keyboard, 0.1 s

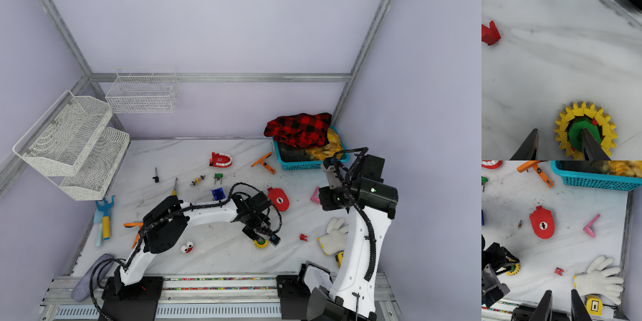R 271 592 322, -9 87 49, 98 0 18, 18. L 100 849 286, 47 87 -16, -65 22 -73, 41. Camera 883, 0 79 62, 100 -1 0

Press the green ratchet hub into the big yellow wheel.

R> x1
